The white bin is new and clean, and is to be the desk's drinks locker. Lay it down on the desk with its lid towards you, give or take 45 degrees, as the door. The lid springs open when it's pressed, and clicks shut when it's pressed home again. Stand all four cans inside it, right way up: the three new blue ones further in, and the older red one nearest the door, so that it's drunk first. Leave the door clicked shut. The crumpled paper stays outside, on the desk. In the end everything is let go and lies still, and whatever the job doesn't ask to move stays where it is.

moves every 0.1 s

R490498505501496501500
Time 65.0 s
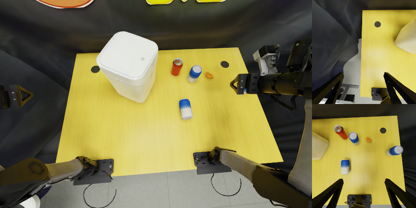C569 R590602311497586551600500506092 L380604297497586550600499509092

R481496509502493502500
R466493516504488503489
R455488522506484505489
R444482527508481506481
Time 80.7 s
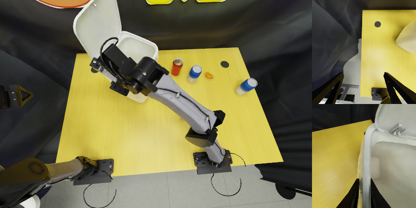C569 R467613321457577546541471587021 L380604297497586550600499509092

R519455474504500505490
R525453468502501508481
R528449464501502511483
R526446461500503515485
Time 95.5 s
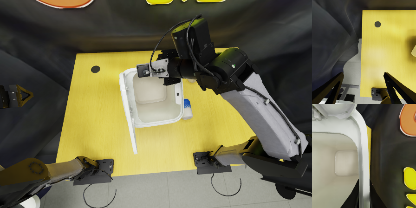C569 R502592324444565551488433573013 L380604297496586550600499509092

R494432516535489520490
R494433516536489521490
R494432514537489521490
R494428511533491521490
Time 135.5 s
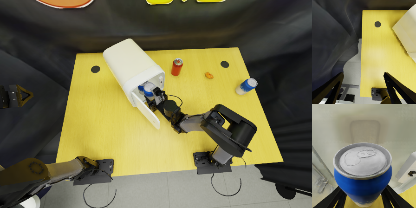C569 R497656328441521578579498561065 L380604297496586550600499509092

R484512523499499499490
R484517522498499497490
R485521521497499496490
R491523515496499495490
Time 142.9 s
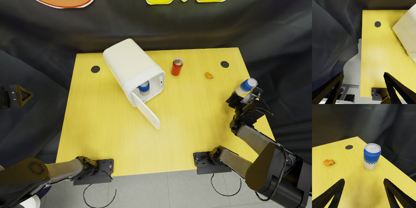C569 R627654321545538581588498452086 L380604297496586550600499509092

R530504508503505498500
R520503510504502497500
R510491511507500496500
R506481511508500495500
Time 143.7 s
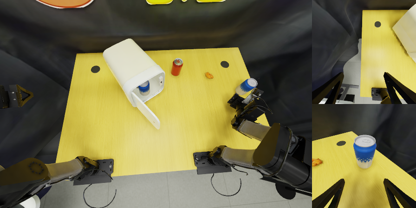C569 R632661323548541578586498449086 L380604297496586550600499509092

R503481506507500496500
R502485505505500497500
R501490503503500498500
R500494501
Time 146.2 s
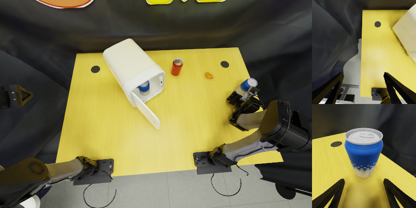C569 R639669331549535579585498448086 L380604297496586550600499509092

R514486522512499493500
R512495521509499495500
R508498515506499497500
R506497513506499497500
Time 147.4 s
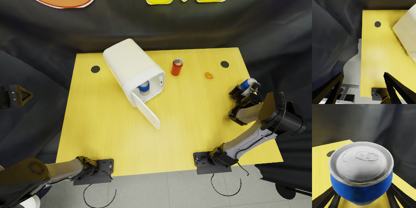C569 R645669341551525582585498448086 L380604297496586550600499509092

R500500504
R500501504
R500501503
R499500503
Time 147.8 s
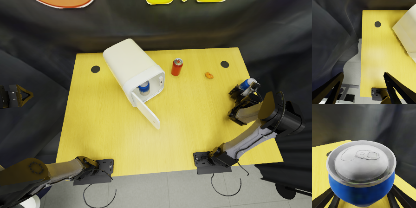C569 R645669341551524582585498448086 L380604297496586550600499509092

R499498502
R500498502
hold
hold
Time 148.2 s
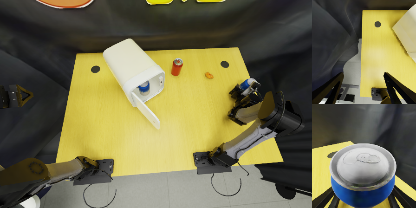C569 R645668342551522583586498448086 L380604297496586550600499509092

hold
hold
R500501500499500500463
R500501500499500500463
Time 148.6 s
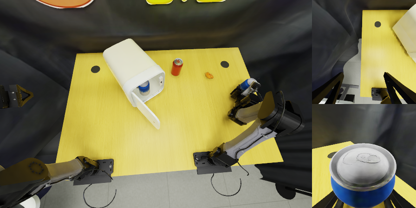C569 R645668342551522583586498448067 L380604297496586550600499509092

R500501500499500500482
R500501499499500500485
R500501499499500500485
R500501499499500500485
R500493500
R500485501
R494467503500499499490
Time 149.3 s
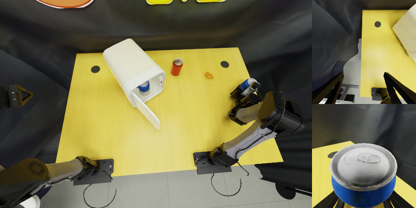C569 R645668342550524583586498449066 L380604297496586550600499509092

R489449505502498498490
R471435506507495496490
R456425506511493493490
R441435502513490493490
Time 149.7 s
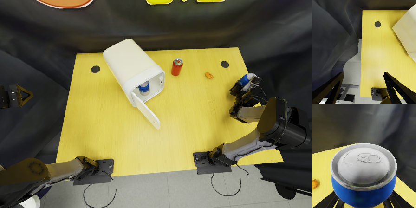C569 R634657344543524587590498456066 L380604297496586550600499509092

R436449498513490493490
R436465494511490495490
R437470492512490496490
R438464492514489496490
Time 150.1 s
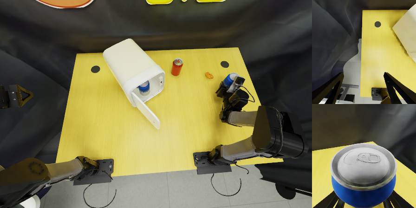C569 R609658342527528592596497473066 L380604297496586550600499509092

R439457492517489496490
R440453493518488497490
R440453493519488499490
R440456492517487500490
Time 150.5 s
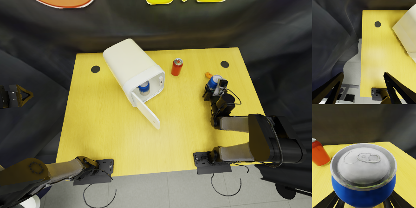C569 R586658339508527596600497492066 L380604297496586550600499509092

R439458490516487501490
R440459489515487502490
R440461488514487503490
R441465487512487504490
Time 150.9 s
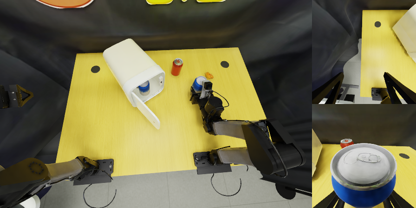C569 R563655336487524596599497514066 L380604297496586550600499509092

R441469485510487504490
R441471484508487504490
R441471485508488505490
R440467487508488506490
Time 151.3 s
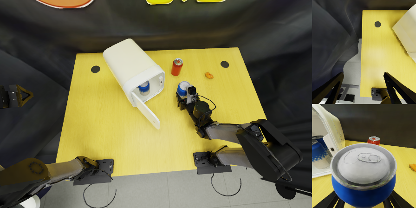C569 R541656328468527591594497535066 L380604297496586550600499509092

R438463490509488507490
R437463490509488508490
R436468487508487508490
R441481486505487506490
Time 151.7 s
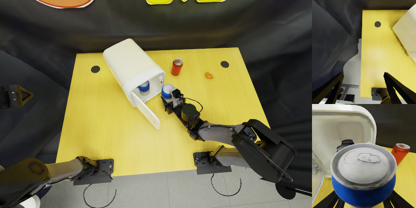C569 R519653322449525583585498553066 L380604297496586550600499509092

R447491486503488504490
R461498491502491503490
R470502495502493502490
R481493500503496504490
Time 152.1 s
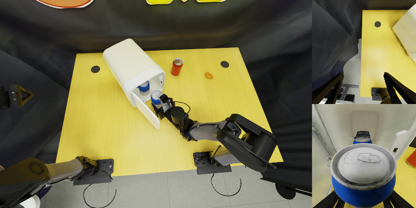C569 R508661317442532575579496562066 L380604297496586550600499509092

R487482504505498507490
R490471506507499509490
R490469506508500509490
R491470506508500509490
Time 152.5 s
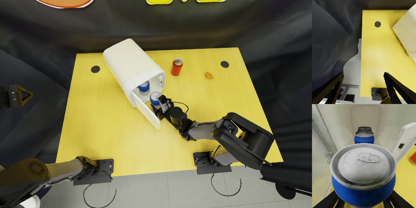C569 R507662317442534574578496563066 L380604297496586550600499509092

R491470506508500509490
R492471506507500509490
R494475504507500508490
R496479503505500506490
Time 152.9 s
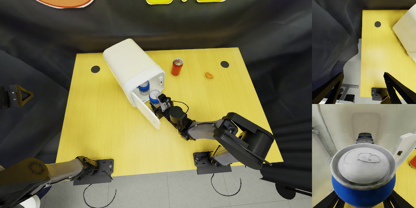C569 R505659318440528575578497563066 L380604297496586550600499509092

R498485502504500504490
R499489501502500503490
R500492500
R500493500
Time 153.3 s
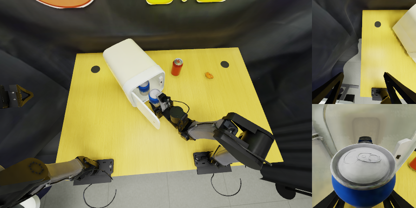C569 R505657318440525576578498563066 L380604297496586550600499509092

R500495500
R501497500
hold
hold
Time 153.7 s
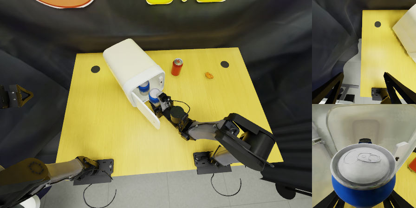C569 R505655318440524576578499563066 L380604297496586550600499509092

hold
R495505508
R490509515501500500490
R486513522
R485522524
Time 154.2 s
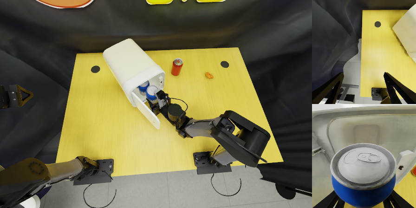C569 R500653322438520576578500563066 L380604297496586550600499509092

R487526523498500497490
R489523525498501497490
R489520526499502497490
R489519527499502496490
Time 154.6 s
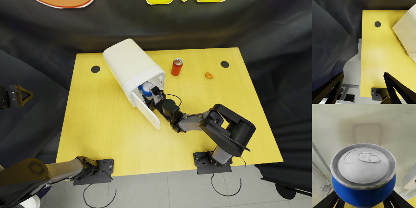C569 R494655328438518576578500563066 L380604297496586550600499509092

R490520528498502496490
R491522528497502495490
R497525521496502494490
R499532516495501493490
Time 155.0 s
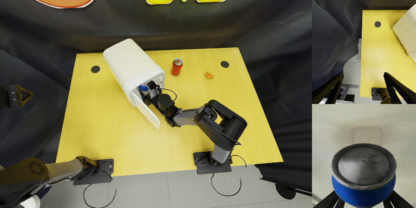C569 R489653335438515577578501562066 L380604297496586550600499509092

R501538513495501493490
R502538512495501493490
R504540509495501493490
R506537507496501494490
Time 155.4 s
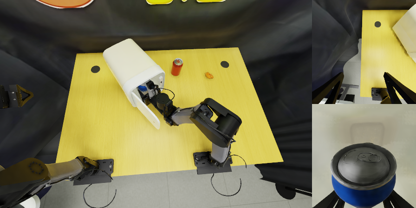C569 R488657336439518577578500562066 L380604297496586550600499509092

R505535507497501495490
R505530506497501495490
R505527506498501496490
R505525506498501496490
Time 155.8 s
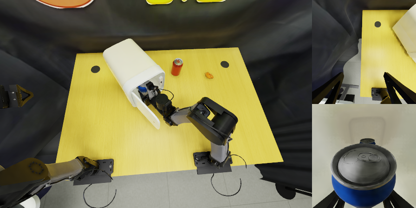C569 R488660336439520577578500562066 L380604297496586550600499509092

R505528506498501496490
R505530506498501496490
R506527505498501496490
R506524505498501496490
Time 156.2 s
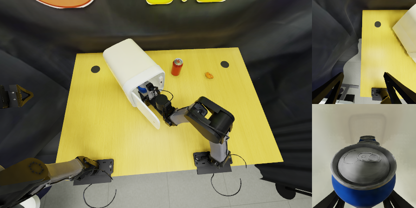C569 R488663337439520577578500562066 L380604297496586550600499509092

R506520505499501497490
R506520505499501497490
R506521505498501496490
R506521505498501496490
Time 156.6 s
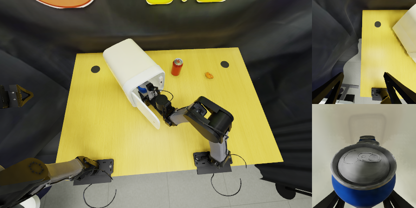C569 R489664337439520577578500562066 L380604297496586550600499509092

R506519505498501496490
R504513503499501497490
R501506501
R501506500
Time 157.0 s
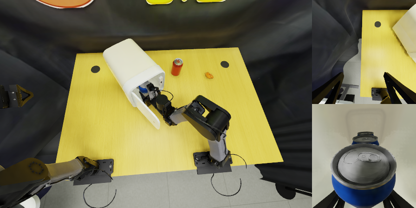C569 R489666338440521577579499562066 L380604297496586550600499509092

R501506500
R502506500
R501506499499500498515
R501505499499500499515
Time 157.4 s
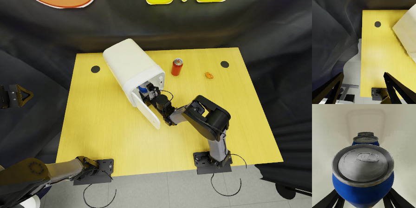C569 R489665338440519577579499562073 L380604297496586550600499509092

R501505499498500499512
R503512497496500497500
R505511493494500495500
R507507491493500493500
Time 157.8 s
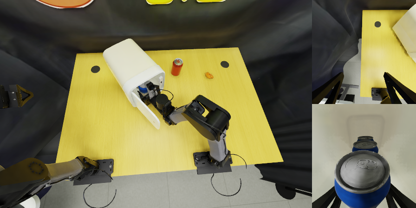C569 R489664339440518578579499562080 L380604297496586550600499509092

R512497485493499494500
R515483479495499495500
R519476473496499497500
R521478470497499498500
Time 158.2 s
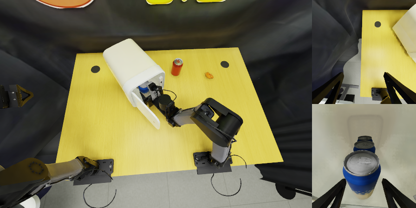C569 R493659334440522577579499562080 L380604297496586550600499509092

R525490464495498496500
R529500461492498494500
R535498463491499493500
R538494467491500493500
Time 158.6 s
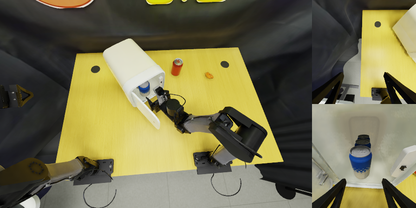C569 R503656325441527576578498562080 L380604297496586550600499509092

R546491488493504496500
R554493508494508497500
R559500524494512497508
R556503527494512497508
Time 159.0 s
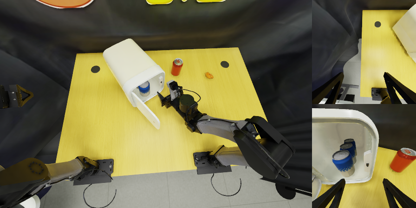C569 R520650331451528583586499551085 L380604297496586550600499509092

R551503527494511497506
R548500529494510497500
R545493535496509498500
R544490539496509498500
